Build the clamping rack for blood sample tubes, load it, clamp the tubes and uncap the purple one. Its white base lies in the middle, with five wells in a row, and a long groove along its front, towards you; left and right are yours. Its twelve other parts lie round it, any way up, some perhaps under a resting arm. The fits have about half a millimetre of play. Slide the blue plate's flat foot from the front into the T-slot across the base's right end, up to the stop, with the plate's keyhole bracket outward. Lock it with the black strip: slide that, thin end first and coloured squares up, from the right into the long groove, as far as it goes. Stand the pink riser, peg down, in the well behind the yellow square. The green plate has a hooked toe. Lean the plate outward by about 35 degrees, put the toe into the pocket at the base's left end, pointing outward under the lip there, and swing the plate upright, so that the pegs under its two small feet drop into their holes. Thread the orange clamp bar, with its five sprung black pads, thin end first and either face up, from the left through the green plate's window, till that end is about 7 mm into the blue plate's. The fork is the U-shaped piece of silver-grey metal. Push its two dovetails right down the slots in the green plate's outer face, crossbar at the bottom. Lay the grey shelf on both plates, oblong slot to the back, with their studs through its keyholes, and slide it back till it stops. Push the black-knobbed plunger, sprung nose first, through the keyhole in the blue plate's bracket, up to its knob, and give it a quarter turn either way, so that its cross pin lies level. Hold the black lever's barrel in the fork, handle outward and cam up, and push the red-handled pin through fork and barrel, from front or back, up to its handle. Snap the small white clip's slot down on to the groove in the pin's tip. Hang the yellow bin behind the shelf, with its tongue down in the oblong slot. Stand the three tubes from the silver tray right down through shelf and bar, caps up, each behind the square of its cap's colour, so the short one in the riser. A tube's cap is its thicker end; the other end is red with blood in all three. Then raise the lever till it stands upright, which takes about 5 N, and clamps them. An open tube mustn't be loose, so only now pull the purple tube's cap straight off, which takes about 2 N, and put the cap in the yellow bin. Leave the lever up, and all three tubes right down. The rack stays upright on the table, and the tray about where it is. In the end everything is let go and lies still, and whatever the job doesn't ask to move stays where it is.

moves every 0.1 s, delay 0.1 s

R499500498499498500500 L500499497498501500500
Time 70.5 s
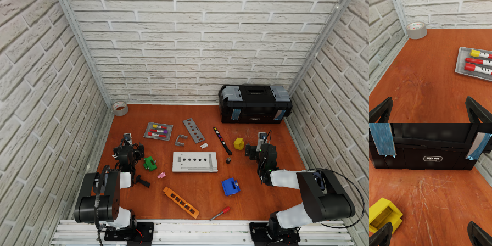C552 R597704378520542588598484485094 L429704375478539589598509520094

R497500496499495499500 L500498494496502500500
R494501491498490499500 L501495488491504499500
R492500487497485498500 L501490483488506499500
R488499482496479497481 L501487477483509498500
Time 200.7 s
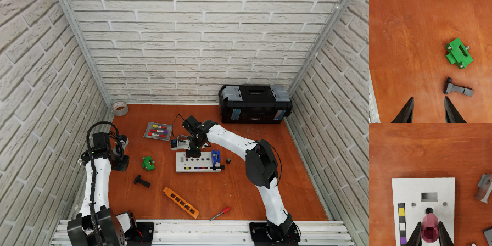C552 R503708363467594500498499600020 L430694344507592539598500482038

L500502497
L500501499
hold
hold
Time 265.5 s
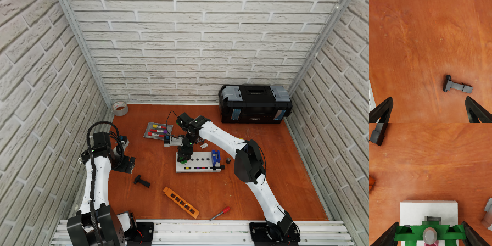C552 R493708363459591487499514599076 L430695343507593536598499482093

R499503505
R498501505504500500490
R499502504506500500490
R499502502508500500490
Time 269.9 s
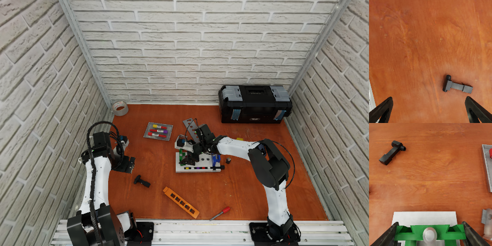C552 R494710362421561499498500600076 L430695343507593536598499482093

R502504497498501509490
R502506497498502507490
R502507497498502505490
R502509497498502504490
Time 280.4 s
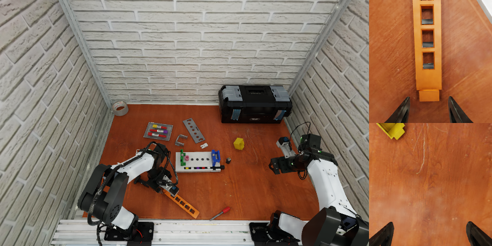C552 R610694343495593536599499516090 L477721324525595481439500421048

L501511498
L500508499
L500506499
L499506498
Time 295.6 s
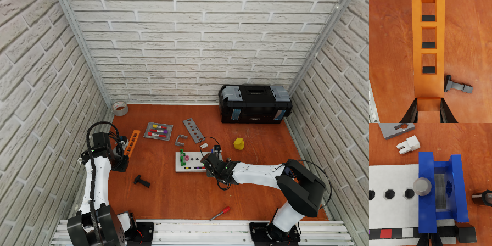C552 R539717353501580560600498500003 L430695343508593536598499482025

R497497502
R498498501 L500501501500502500490
R498498499 L501502502500504500490
R499498495 L503504504500509500490
R499497492501500500500 L505506506499514500490
R500494489 L507509509499520500490
R502490487 L509511511499525500490
R501484487 L511512511499528500490
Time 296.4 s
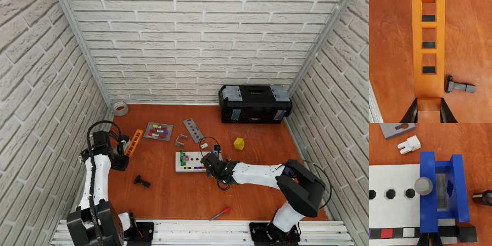C552 R539717353501580560600499501003 L430696345510593535596501471025

R502478487 L512512512499530499490
R495478486502502497500 L513512512499530499490
R488480484503502495500 L514512511499531499490
R478488479505502492500 L515512509499530498490
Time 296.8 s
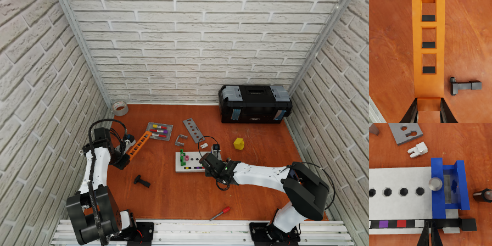C552 R535711352498579561600501502003 L431698349517594531586501449025

R475497477506503490500 L515512507499529498490
R482505479506504489500 L514511504499524497490
R485506480507505489500 L515511502498522497490
R483503482509505489500 L515511501497522497490
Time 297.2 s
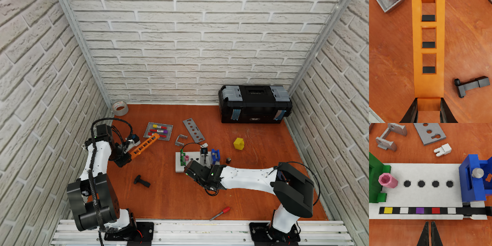C552 R522710346500575566600497504003 L433701353522594527572503431025

R477501482510505489500 L515511501497522497490
R475501480510504489500 L515512500496522496490
R478501480511504488500 L515512498495522496490
R481500481511504488500 L515512498495522496490
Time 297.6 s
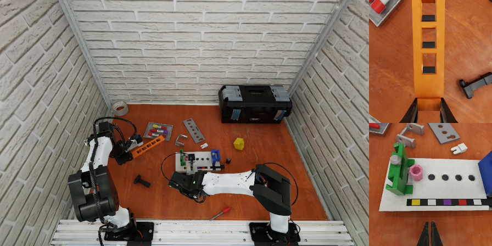C552 R508711342504570571600492502003 L434702356525594524558505419025

R482499482511504488500 L517514497495524496490
R486499483511504487500 L517514497494524496490
R495498486509503488500 L516513495494521496490
R502498488508502488500 L516513495494522496490
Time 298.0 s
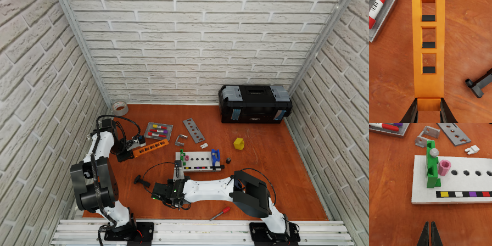C552 R496712337508564577599488500003 L435704360528594519541506409025

R506497490507502488500 L517514495493525496490
R507496492506502490500 L519516496493526496490
R510497493505501491500 L520518494492524495490
R515497493504500491500 L518516489492519495490
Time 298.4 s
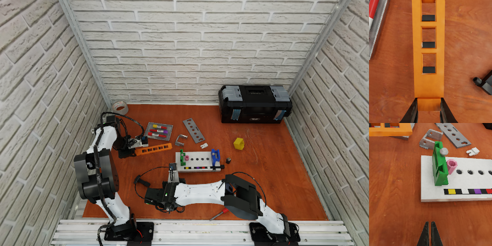C552 R492712336511561579599485497003 L438706364530595513521506402025

R514497494504500492500 L517513487492514495490
R513497494503500492500 L516512487493511495490
R513498494503500492500 L517513487492510495490
R512498494503500492500 L515513487492508495490
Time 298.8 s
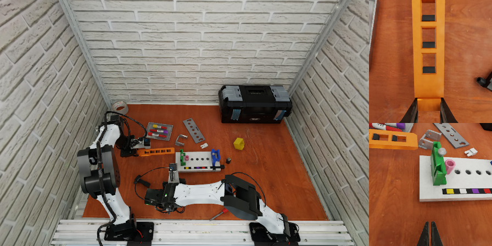C552 R493712335512560579599484497003 L440708364531595509509506401025

R511498494503500493500 L515513487492506495490
R511498494503499493500 L515513486492505496490
R511498494503499493500 L514512487493504496490
R511498494503499493500 L512512487493503496490
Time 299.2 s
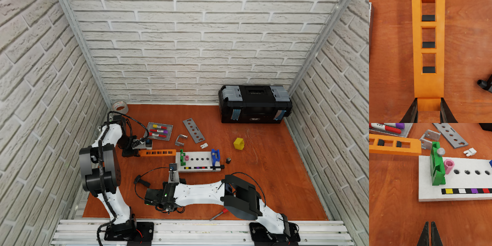C552 R493712335513560579599484496003 L442709365531595507505506400025

R511498494503499493500 L509512486492502496490
R511498494503499493500 L508512485492502495490
R511498494503499493500 L508512484491502495490
R511499495503499493500 L508512484491502495490
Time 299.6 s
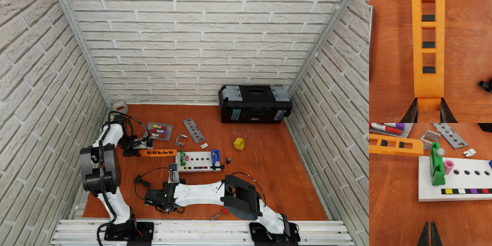C552 R493712335513559579598483497003 L443709365531595507504507400025

R510500496502500494500 L508512484491502495490
R508500499501501496500 L508511484492502496490
R505500500 L508511484492502496490
R504500500 L508510485492502496490
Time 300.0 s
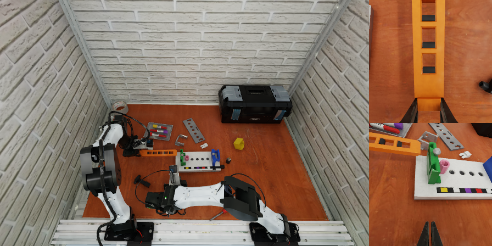C552 R495711334515557581598479497003 L443710365531595507504506400025

R502500500 L508509485492501496490
L508509485492501496490
L508508485493501496490
L508508485493501496490
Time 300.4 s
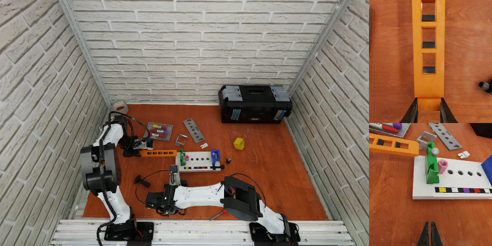C552 R496711334516557581597478497003 L443710365531595506504505400026

L508508485493501496490
L508508485493501496490
L508508485493501496490
L507507486493501496490
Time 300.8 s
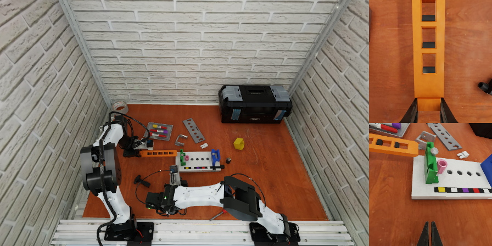C552 R496711334516557581597477496003 L443711364532595505504504400026

L505505490495501497490
L503502494497501498490
L502501496
L501501497
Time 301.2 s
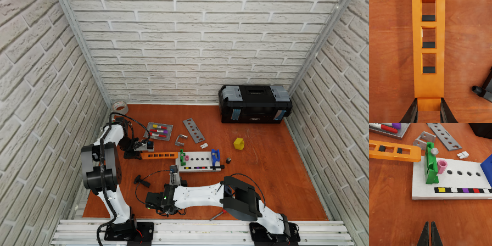C552 R496711334516557581597477496003 L444712362534594501503500400026

L501501497
L501501497
L501501497
L503501496499500501490
L505501494500500501490
L505500495
L502498499
L499494504504498502490
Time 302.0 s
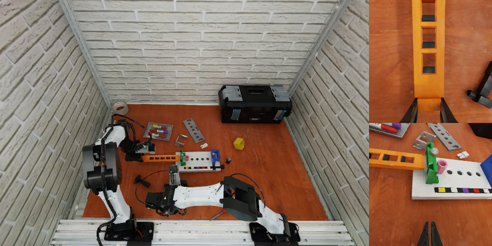C552 R496711334517557581597477496003 L446714359535594498502497400026

L498493505504498502490
L498493504504498502490
L498492505504498502490
L498492505504498502490
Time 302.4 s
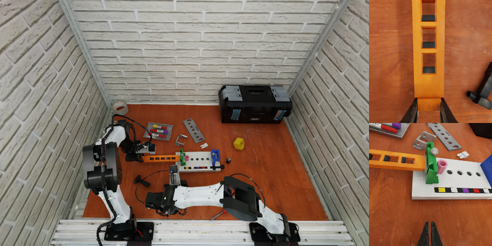C552 R496711334517557581597477496003 L446714359535594498502497400026

L498492505504499502490
L498492505504499502490
L498492505504499502490
L498492505504499502490
L498492505504499502490
L498492505504499502490
L498493504504499502490
L498495504503499502490
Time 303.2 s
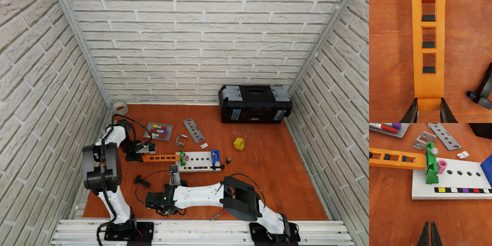C552 R496711334517557581597477496003 L447713360535594499502498400026

L498498502
L498500501
L497501501
L497501501
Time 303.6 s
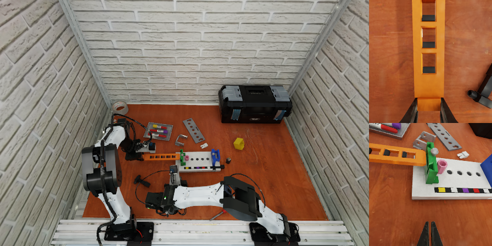C552 R496711334517557581597477496003 L447712360535594501503500400026

L497501501
L497501501
L497501501
L497501500
L498500500
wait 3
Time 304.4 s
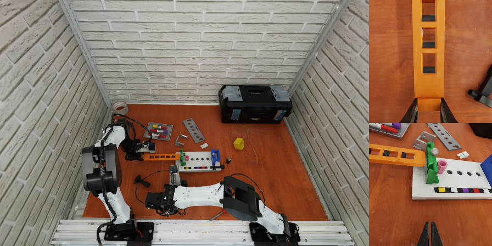C552 R496711334517557581597477496003 L446712360534594501503500400026

L501500500
L504500501
L504500501
L503500500
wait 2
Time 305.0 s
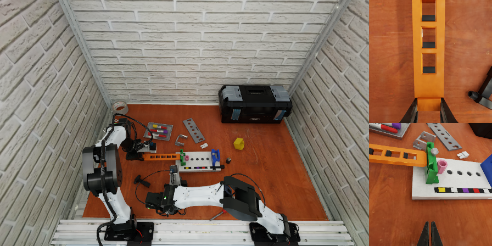C552 R496711334517557581597477496003 L447712361533594501503500400026

hold
L502499500
L505499500
L505499500
L503499500
hold
